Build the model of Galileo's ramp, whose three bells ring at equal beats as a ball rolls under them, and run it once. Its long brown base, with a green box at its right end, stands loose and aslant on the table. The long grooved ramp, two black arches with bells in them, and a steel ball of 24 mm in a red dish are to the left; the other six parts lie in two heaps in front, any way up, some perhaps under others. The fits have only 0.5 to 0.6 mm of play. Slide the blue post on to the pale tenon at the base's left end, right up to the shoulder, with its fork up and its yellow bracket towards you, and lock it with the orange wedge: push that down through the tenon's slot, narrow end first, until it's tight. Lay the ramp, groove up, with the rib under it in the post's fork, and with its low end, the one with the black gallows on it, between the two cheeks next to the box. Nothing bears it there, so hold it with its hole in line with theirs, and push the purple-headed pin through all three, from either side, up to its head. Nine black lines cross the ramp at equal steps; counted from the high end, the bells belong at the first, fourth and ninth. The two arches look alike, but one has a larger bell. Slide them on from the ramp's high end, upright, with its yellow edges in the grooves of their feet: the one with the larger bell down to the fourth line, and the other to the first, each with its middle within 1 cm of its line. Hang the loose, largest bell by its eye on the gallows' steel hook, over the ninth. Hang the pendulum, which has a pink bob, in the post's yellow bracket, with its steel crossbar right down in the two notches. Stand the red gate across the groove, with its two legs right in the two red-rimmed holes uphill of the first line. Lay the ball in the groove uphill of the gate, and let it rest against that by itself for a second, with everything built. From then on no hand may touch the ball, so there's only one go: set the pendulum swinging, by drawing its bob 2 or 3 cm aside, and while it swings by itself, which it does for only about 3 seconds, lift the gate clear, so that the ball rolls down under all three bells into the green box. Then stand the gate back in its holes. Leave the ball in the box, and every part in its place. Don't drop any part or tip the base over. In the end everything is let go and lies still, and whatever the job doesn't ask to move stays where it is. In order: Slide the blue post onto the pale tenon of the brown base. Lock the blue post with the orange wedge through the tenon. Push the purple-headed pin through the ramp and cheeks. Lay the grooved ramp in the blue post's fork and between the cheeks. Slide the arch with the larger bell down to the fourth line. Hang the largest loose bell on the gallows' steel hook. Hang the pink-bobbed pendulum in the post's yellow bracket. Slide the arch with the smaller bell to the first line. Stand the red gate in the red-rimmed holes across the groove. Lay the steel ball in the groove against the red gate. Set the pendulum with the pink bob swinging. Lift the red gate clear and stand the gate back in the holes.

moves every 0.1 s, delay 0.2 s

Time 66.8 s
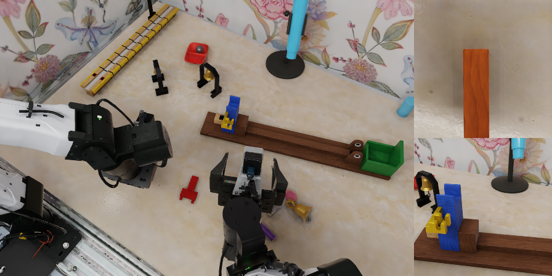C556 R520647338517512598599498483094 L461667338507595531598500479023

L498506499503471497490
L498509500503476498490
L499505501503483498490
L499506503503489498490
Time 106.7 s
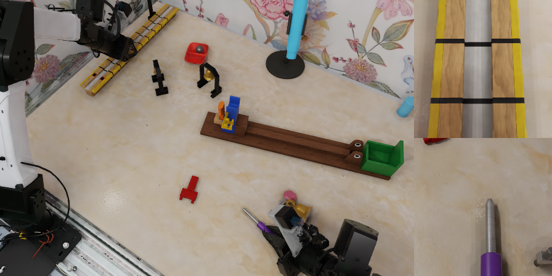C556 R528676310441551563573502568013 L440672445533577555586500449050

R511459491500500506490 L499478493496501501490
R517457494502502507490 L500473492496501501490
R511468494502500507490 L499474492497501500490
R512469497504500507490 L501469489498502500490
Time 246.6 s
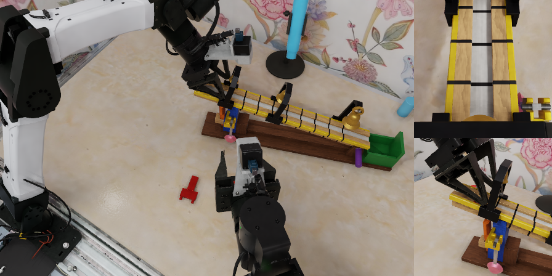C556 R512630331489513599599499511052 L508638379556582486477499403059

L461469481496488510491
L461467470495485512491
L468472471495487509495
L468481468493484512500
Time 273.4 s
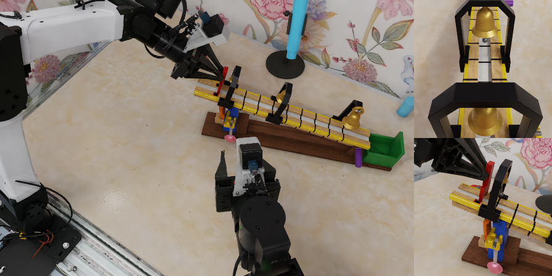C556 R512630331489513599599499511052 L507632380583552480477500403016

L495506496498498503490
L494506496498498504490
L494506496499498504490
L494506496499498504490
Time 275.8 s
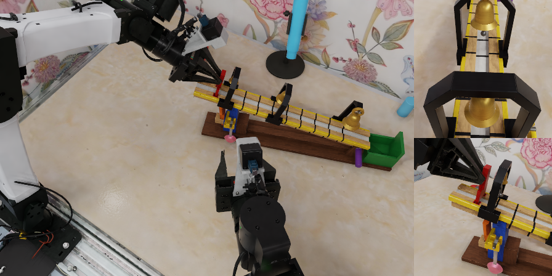C556 R512630331489513599599499511052 L506633378582555481479498402017

L501497499
L501495499
L501495500
L501495500
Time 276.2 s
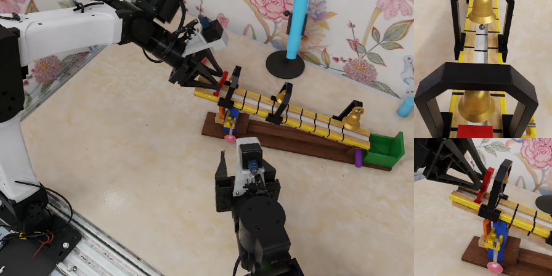C556 R512630331489513599599499511052 L505635378581556481479496402038

L501495500
L501495500
L501495500
L501495500
L501496500
L500496499
L500496499
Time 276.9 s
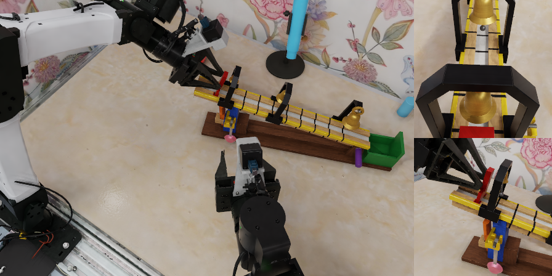C556 R512630331489513599599499511052 L506635379581555481479497402038

L500497499
L500497499
L500497499
L500497499
L500497499
L500497499
L500497499
L500498499
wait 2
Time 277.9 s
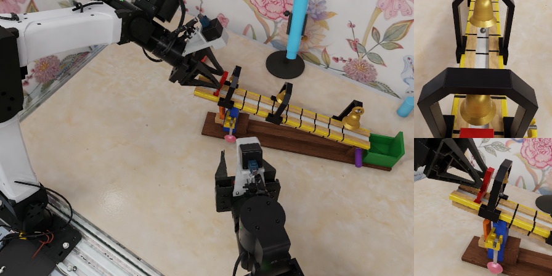C556 R512630331489513599599499511052 L506634379581555481479498402038

hold
hold
R508502507500502503474 L493495500499500501500
R516504514501504507474 L487489499497500502500
R526511522500506508486 L486483502499499502500
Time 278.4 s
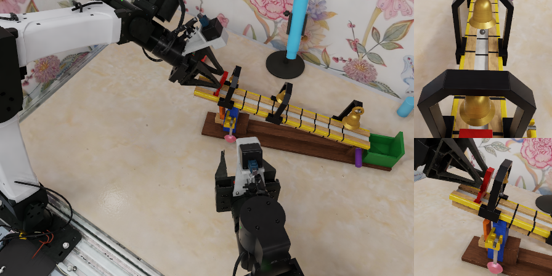C556 R512630331490513599599499511040 L506634378581555481479498402038

R529512525500507509500 L488476509502498501500
R529509526500508510500 L491474513504497500500
R517498519503505508500 L493483509503498501500
R517499519503505508473 L493491512501494503500
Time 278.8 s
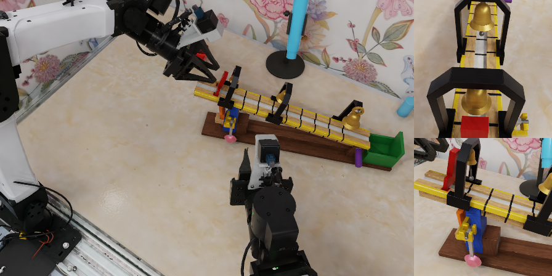C556 R523638337499519598600505501027 L503627380582555482480497402038

R521503521502505508473 L492496516500489504500
R529510525500508509491 L491495523500485505500
R522507519500506507500 L492495521500486505500
R521506519501505507500 L493496524500484505500
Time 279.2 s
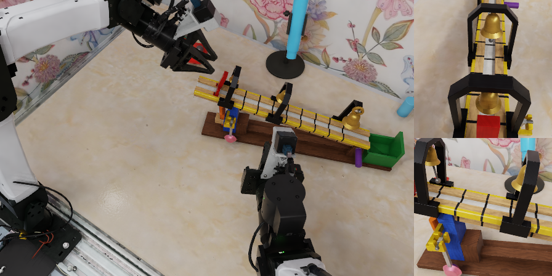C556 R530642343505520598599511493000 L501625382582556486486497401038

R523505522502506507500 L493497527500482505500
R528509526501507508500 L492497530500481505500
R523510527501506506500 L490498536500477506500
R516509526501504505500 L489500540500473507500
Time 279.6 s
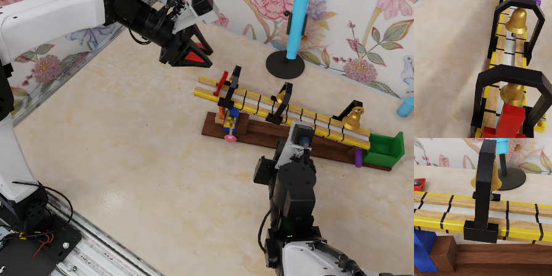C556 R539646349512523597597516485000 L500625387580559495499494400038

R508506524502502503500 L488502543500471507489
R504504521502501502500 L487505545500469507489
R503504519 L486508547500469507494
R503504518 L486512548499468507500
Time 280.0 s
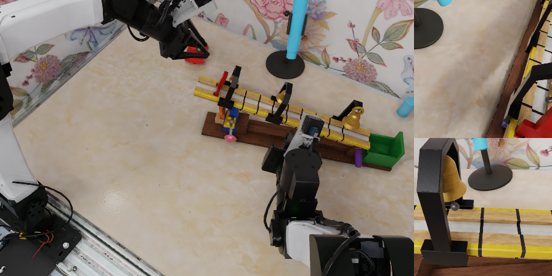C556 R543650356514524596596519481000 L497626395576564511522492403028

R502502513 L487517548499468508500
R502500508 L489524547498468508500
R501498504 L489532547497468509500
R501497504 L488536546497469509500
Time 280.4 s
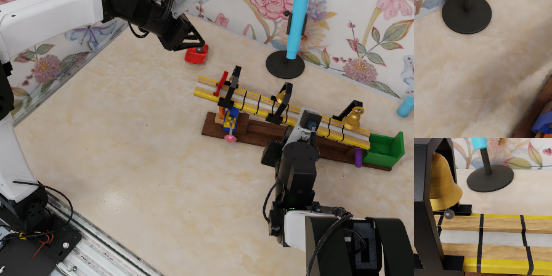C556 R543652360515524596596519481000 L494628405567568529547492412028

R501497504 L487537547498469509500
R501498504 L486537546498469508500
R501498503 L487539544499469508500
R501499502 L487541542499470508500
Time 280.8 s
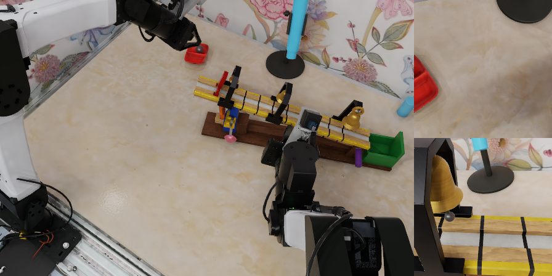C556 R543652361515523596596519481000 L491638415551575541569492428028

L489532533500476507500
L491530529500479506500
L493526525500482505500
L495526524500484505500
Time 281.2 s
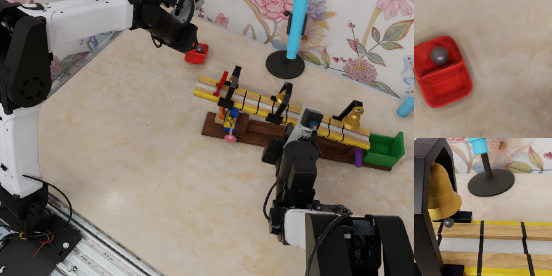C556 R543651361514522596596520481000 L488648423537579548583494445028

L495527521500485505500
L495524516500488505500
L495521514500490505500
L497518513501492505500
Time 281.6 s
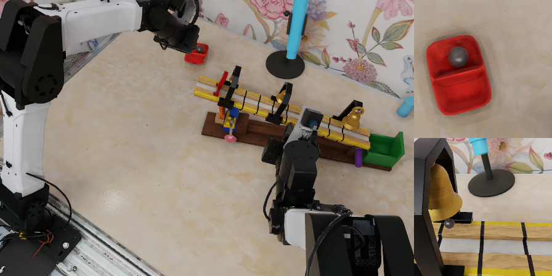C556 R543651361514522596596520481000 L487653427530581551589495455028

L498518513501492505500
L497520512500493505500
L497521511500493505500
L497522511500493505500
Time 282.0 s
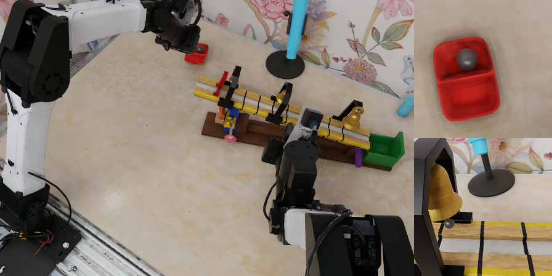C556 R543651361514522596596520481000 L487655429528581552591495459028

L496519509500494505500
L497516508500495505500
L497514507501496505500
L496513507501496505500
